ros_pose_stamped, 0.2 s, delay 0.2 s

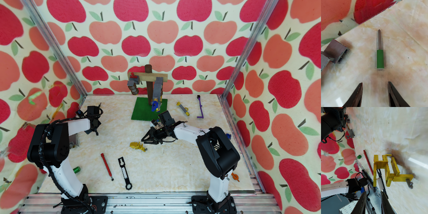R 283 35 100, -14 85 -51, -6 -52 -85, 22. L 421 419 37, 38 57 -73, 81 -58 -4, 40. Camera -59 -56 798, 65 0 -76, 0 -100 0
right_pose: {position: {x: 0.2827, y: 0.0346, z: 0.0995}, orientation: {x: -0.868, y: -0.010, z: 0.073, w: 0.490}}
right_gripper: {position: 0.0222}
left_pose: {position: {x: 0.4207, y: 0.4194, z: 0.0369}, orientation: {x: -0.831, y: -0.417, z: -0.319, w: 0.185}}
left_gripper: {position: 0.0398}

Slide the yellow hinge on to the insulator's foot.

right_pose: {position: {x: 0.2765, y: 0.0405, z: 0.0928}, orientation: {x: -0.865, y: -0.012, z: 0.086, w: 0.495}}
right_gripper: {position: 0.0219}
left_pose: {position: {x: 0.4361, y: 0.4253, z: 0.0466}, orientation: {x: -0.822, y: -0.422, z: -0.341, w: 0.176}}
left_gripper: {position: 0.0399}
